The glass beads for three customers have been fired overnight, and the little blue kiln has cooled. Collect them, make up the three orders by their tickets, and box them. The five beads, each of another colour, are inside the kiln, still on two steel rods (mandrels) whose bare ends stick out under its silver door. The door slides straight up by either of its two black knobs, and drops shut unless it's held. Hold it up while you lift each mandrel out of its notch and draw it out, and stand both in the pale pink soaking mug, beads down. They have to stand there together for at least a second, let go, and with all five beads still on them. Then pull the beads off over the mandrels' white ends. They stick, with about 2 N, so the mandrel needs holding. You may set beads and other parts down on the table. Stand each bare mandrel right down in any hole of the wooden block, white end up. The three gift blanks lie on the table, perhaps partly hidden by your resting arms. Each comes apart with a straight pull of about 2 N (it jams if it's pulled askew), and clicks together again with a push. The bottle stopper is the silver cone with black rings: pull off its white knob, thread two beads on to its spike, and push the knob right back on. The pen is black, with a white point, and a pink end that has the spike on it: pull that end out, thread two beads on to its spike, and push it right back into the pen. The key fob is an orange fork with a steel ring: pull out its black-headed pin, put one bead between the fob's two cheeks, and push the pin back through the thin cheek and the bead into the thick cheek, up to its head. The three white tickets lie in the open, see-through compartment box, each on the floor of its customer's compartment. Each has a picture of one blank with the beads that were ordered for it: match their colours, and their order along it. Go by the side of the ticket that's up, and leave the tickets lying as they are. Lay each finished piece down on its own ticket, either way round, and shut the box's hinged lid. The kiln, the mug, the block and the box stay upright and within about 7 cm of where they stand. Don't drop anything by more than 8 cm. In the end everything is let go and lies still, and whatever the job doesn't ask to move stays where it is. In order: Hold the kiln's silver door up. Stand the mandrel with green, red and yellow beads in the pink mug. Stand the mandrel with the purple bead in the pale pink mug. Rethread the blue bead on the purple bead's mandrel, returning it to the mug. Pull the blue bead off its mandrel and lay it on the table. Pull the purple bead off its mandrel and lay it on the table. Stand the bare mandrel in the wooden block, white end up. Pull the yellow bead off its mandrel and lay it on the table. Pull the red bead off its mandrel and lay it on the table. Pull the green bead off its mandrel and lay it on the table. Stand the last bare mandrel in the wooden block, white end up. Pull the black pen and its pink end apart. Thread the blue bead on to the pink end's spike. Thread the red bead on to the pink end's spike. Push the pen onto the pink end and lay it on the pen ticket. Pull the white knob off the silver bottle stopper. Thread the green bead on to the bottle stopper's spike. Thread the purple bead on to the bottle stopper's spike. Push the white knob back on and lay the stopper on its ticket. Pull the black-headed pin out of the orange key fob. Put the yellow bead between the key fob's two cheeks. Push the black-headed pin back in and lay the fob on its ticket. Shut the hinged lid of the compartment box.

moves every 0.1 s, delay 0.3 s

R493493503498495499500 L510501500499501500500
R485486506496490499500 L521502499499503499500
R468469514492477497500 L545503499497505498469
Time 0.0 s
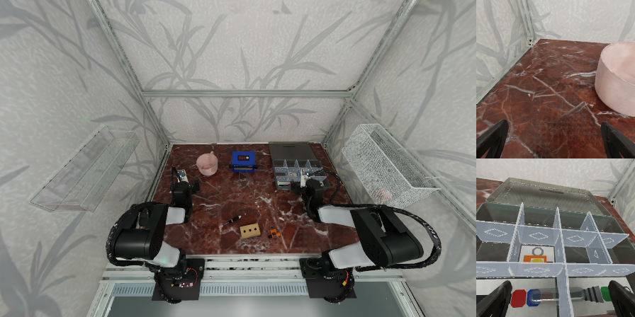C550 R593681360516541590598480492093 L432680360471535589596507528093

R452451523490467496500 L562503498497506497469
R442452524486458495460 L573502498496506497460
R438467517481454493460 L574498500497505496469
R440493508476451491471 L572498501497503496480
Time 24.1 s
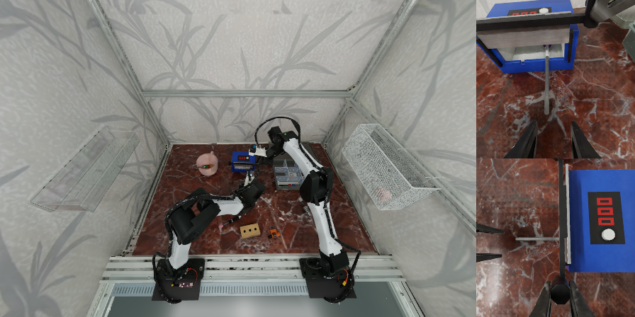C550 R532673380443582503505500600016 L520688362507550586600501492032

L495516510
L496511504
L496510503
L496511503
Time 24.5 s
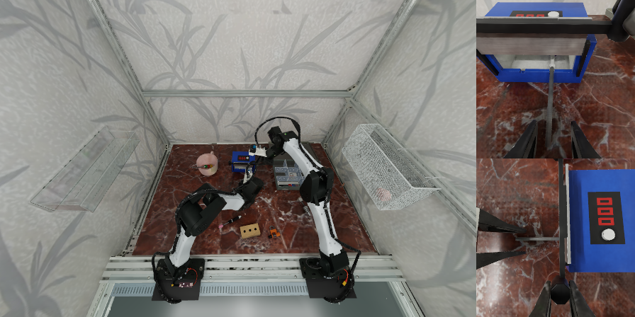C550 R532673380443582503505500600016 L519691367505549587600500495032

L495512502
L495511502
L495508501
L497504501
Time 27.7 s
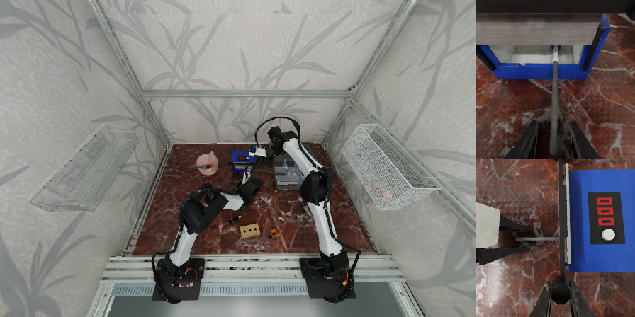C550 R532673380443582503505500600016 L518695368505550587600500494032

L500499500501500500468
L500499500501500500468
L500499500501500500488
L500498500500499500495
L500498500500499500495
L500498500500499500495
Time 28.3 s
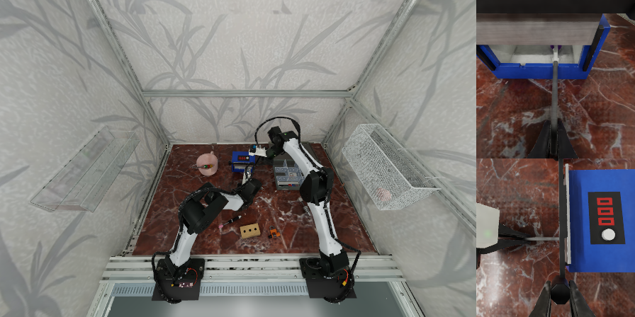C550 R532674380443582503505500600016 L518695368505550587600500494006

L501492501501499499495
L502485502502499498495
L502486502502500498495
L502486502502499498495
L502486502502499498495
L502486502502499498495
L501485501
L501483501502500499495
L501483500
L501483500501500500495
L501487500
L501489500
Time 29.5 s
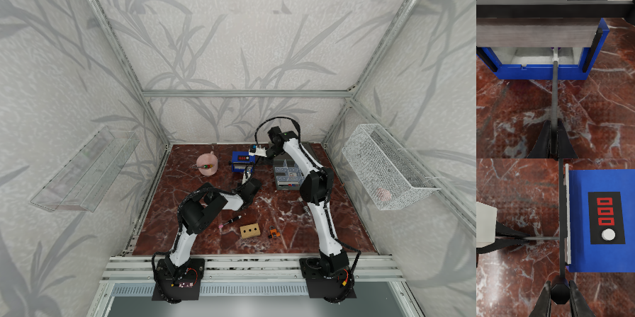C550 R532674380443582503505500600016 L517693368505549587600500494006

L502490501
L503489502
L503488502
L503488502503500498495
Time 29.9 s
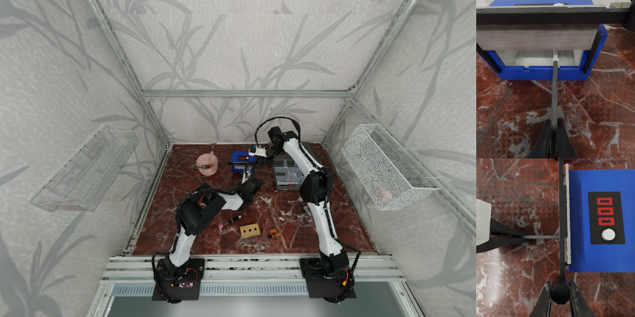C550 R532674380443582503505500600016 L517693367504551586600502494006

L503488502503500498495
L503490502
L502494502
L502497502
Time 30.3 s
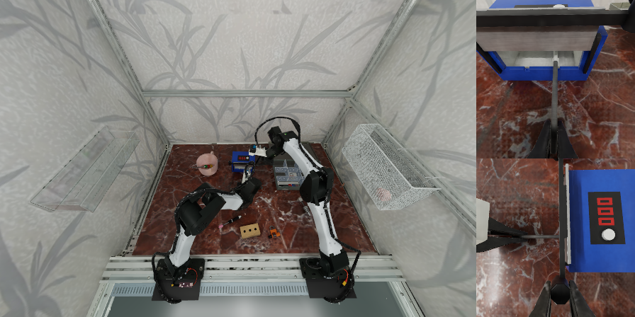C550 R532674380443582503505500600016 L517691367505550587600501494006

L501497502
L501497502
L501498502
L501498501
hold
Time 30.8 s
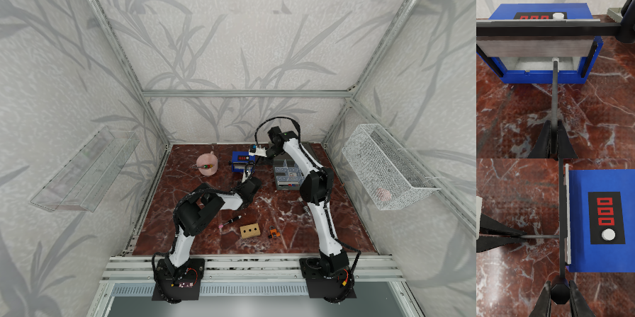C550 R532674380443582503505500600016 L517691367505549587600501494006

hold
hold
hold
hold
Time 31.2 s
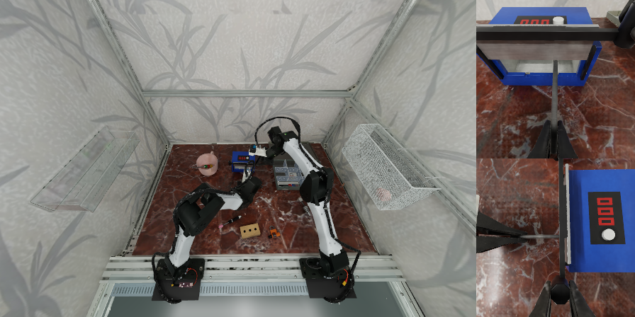C550 R532674380443582503505500600016 L517690368505548587600500494006

L500501494
L500501488
L498502481
L497503475
L495505469
L494507468
L493507466
L493507466
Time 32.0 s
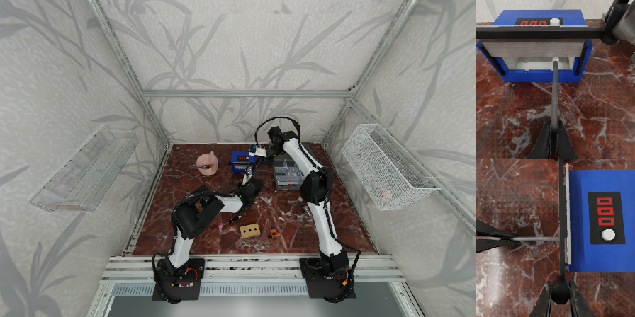C550 R532674380443582503505500600016 L518689363506547588600500493006

L491507465498498500495
L491507465498497501495
L489507463498497501495
L488508460498497502495
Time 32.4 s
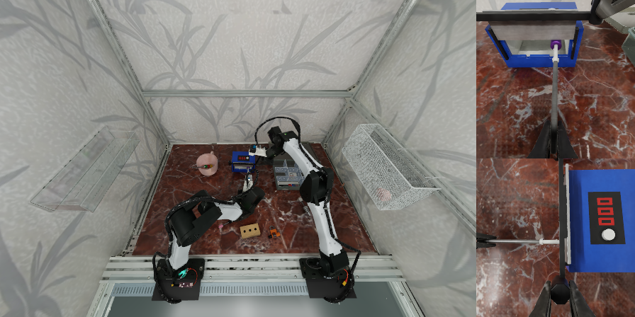C550 R532674380443582503505500600016 L519689353507547588600500492006

L486503456498495502495
L486499455498494501495
L478480471497487501495
L469467488495480502495
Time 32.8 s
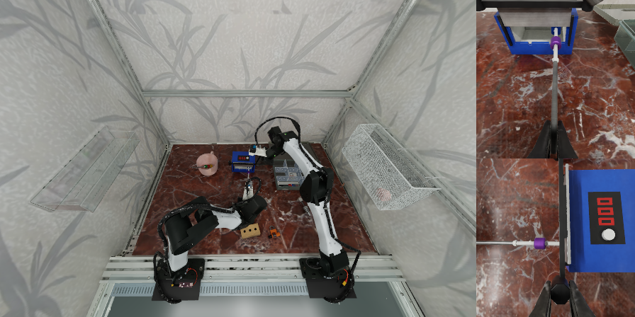C550 R532674380443582503505500600016 L519687342508547588600498492006

L464451505494474502495
L462440514494471500495
L455442516492471501495
L450447514490472502495
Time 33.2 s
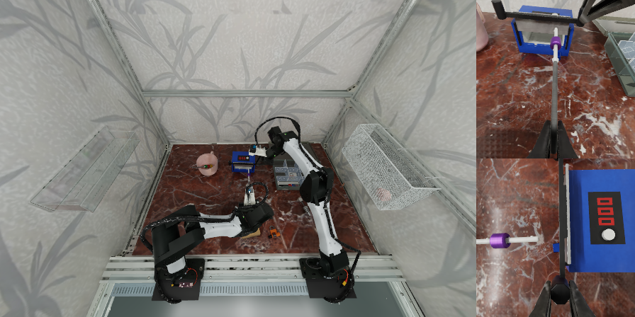C550 R532674380443582503505500600016 L520669338500547588599487507005

R500505500 L448451512487474500495
R500511500 L449453513486475497495
R500517500 L449461515483477493495
R500515500 L452471516479478490495
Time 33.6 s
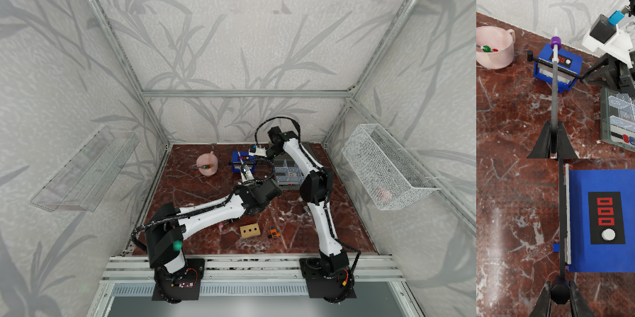C550 R532674380443582503505500600016 L514644346487549586592473529005

R500510499 L451486518474480484495
R499507499 L452496518471482479495
R499502498 L451521516470486473495
R499502499 L455540513470490467495
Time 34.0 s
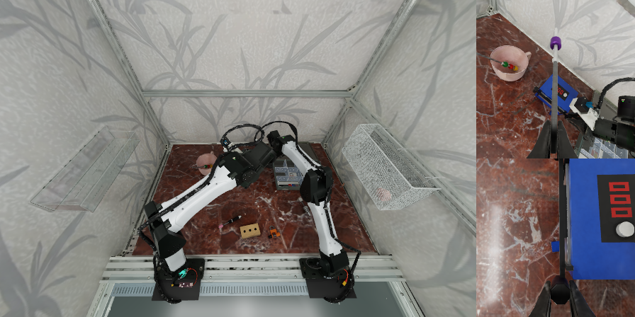C550 R532682380443582502504500600016 L499616359479557579569452553005

R499502499499501500514 L462568510463493468495
R499502499499501500507 L471574510460495466495
R499503499498501500527 L486566505466498470495
R499502501500501500519 L498563502471501475495
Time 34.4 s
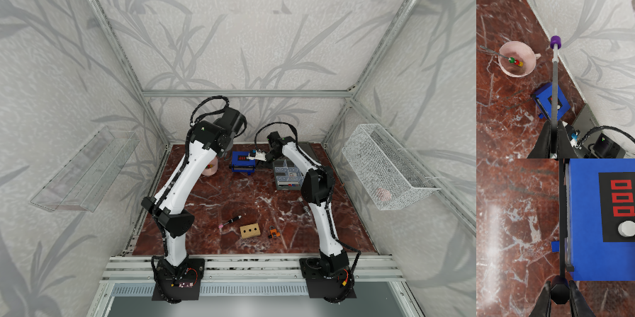C550 R532682380443582503504499600016 L481619368486575565545446571005

R506491500499501500512 L509549493477503483495
R512480499 L514535490483504489495
R518469498 L513527491487503493495
R524462497 L509526492488501496495
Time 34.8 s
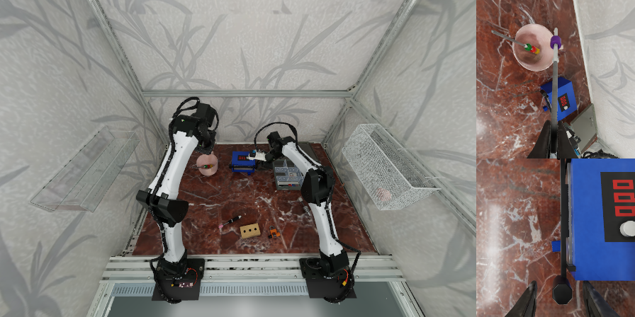C550 R532681380443582503504499600043 L473631372504588548529453584005

R522457485490507507500 L507526493488501497495
R521455474483512512500 L505525493489501498495
R514448463476518519500 L504524493489500499495
R506436458473521525500 L502518493492500499495
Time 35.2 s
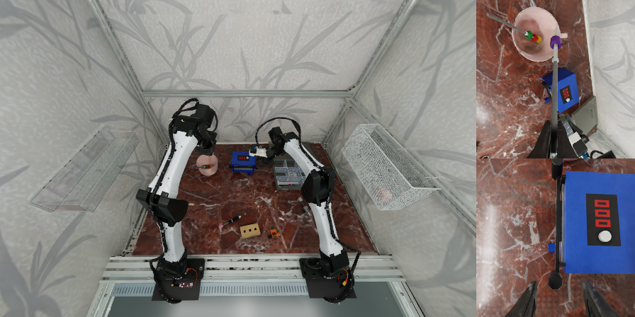C550 R533671381441580506503495600043 L475631372508588546528453584005

R499428458473524529500 L500510495495500500495
R496426462473525532500 L499503497
R496429466472526532500 L499498499
R497430470472526533500 L499497500
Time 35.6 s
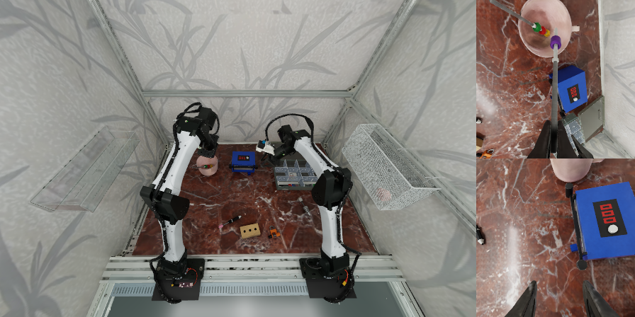C550 R535657369427568500517519597043 L477638370510592538528461588005

R497431474472525532500 L499497501
R497431476473524532500 L499497502
R498441486479520526500 L499497502
R499453494483516521500 L499497502
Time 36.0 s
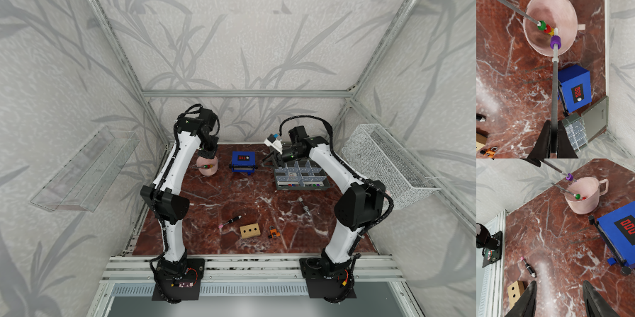C550 R533638355411544506530549582043 L476638370510593537528462588005

R499470504489510513500 L499497501
R501486508492507508500 L499498501
R503494509494505504500
R504498507496504502500
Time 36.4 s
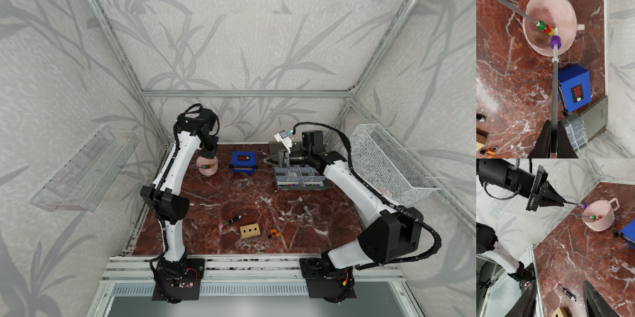C550 R532623349405525516529567568043 L476637370510592537528461588006

R504499506497503501500
R504500505498503500500
R504501505
R503501504
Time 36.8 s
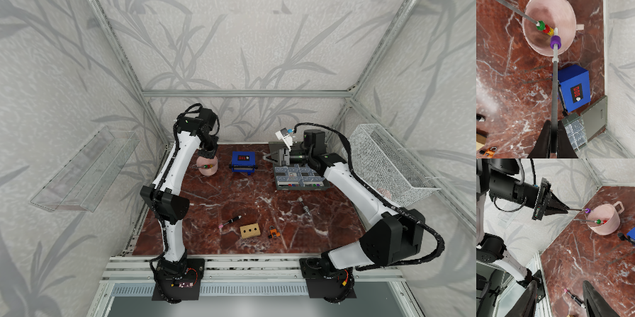C550 R532621350404522517528571565043 L476637370510592537528461588006

R502501503
R502501503
R502501503
R502501503
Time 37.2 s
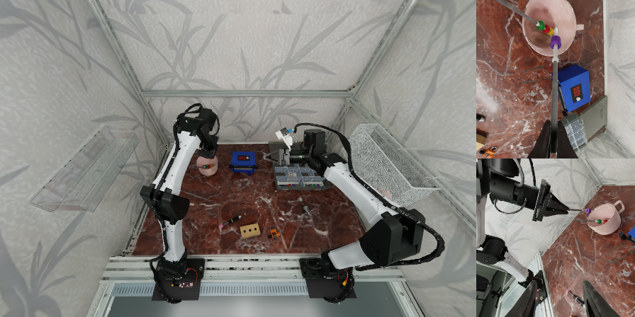C550 R532621350404522517528572564043 L476637370510592537528461588006

R501501502
hold
hold
hold
hold
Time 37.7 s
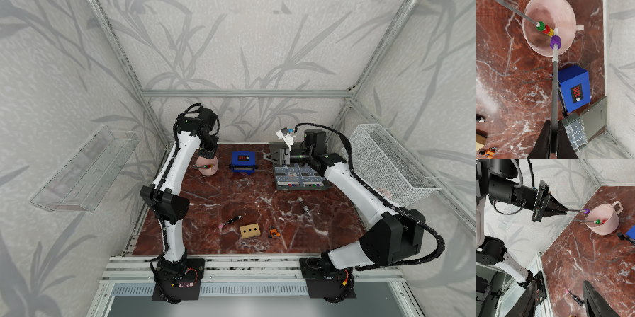C550 R532621351404523518529572564043 L476637370509592538528461588006

hold
L497511505495500496495
L494522508491500492495
L493534511486500488495
L495543508482501486495
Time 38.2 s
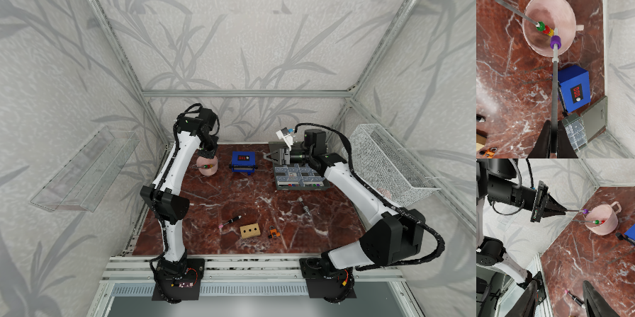C550 R532621351404523519529571563043 L475637371510592538528461588006

L503531503486503489495
L508526498489504490495
L510521494492504491495
L508520494493503492495
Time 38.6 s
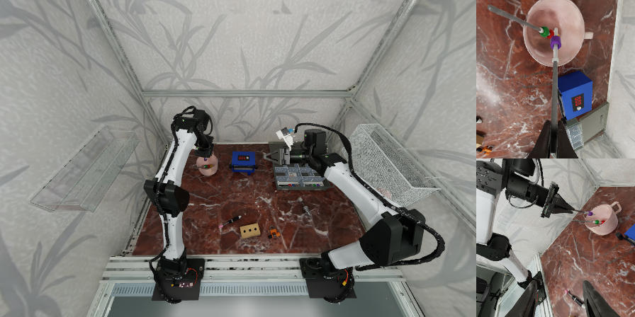C550 R532621351404523519529571563043 L470648376516595527522470593006

L506523495494501494495
L505518495496501495495
L504516494497501497495
L504509495499500497495
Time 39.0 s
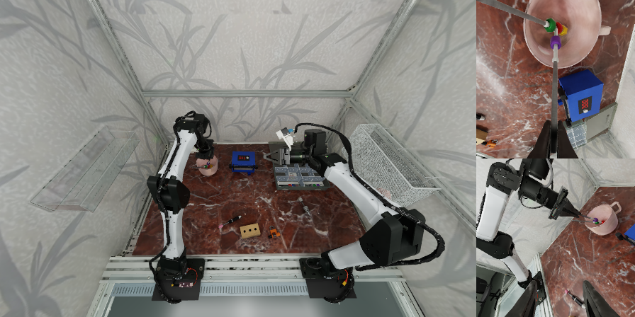C550 R532621351404523519529571563043 L472654376522595522523473594006

L504502496501500497495
L504499495501500497495
L504497494501500497495
L504498493501500497495
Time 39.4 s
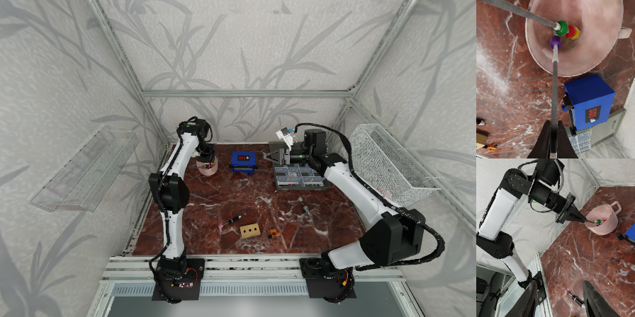C550 R532621351404523519529572563043 L472662376522596518523477594006

L504497492500500497495
L504495492500500497495
L504495492499500497495
L504495492499500497495
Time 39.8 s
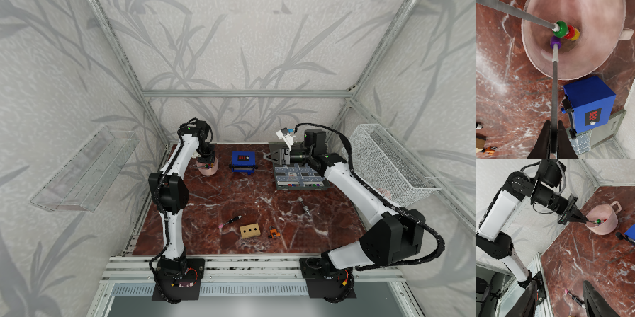C550 R532622351404523519529572563043 L472662376522596520523475594006

L504495491498500497495
L504495491498500497495
L504495492499500497495
L503496492
L502497495
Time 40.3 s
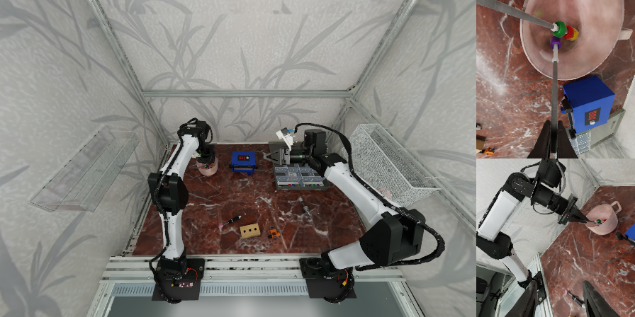C550 R532621351404523519529572563043 L472662376523595520523475594006

L501499498
hold
hold
hold
